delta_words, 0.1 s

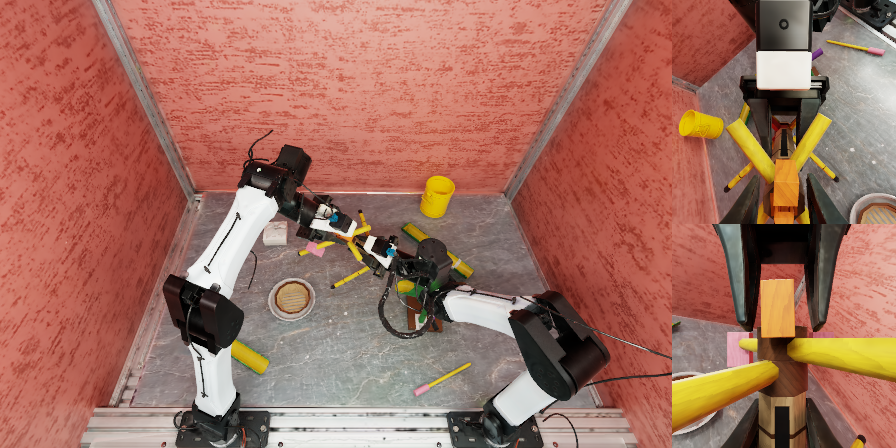R 54 650 468, -88 0 48, 43 -44 79, 28. L 20 590 453, 75 66 -4, -41 43 -80, 34. Camera 883, 1 77 63, 100 -1 0

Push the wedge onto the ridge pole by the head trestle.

R tipaway 0 close 28 L up 31 near 17 cw 1 tipright 1 open 1
